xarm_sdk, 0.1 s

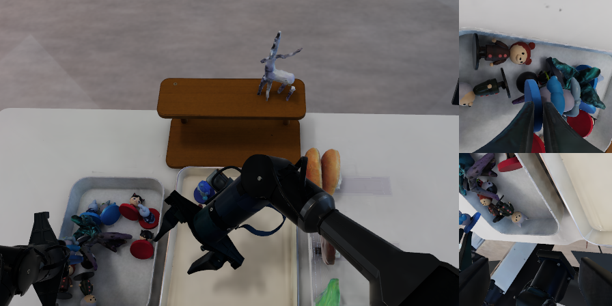R 253 115 157, -26 66 -71, -52 -71 -47, 68. L 244 324 118, 37 8 -92, 90 20 38, 7. Camera 5 -12 866, 52 7 -85, 6 -100 -4
right.set_servo_cartesian([253.1, 115.2, 156.7, -146.3, 31.6, -16.8])
right.set_gripper_position(580)
left.set_servo_cartesian([243.6, 324.0, 117.8, 157.5, 0.0, 102.5])
left.set_gripper_position(62)

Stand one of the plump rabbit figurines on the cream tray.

right.set_servo_cartesian([252.9, 114.5, 153.6, -146.9, 31.7, -16.7])
right.set_gripper_position(588)
left.set_servo_cartesian([239.5, 296.6, 131.2, 155.3, -0.3, 93.0])
left.set_gripper_position(0)
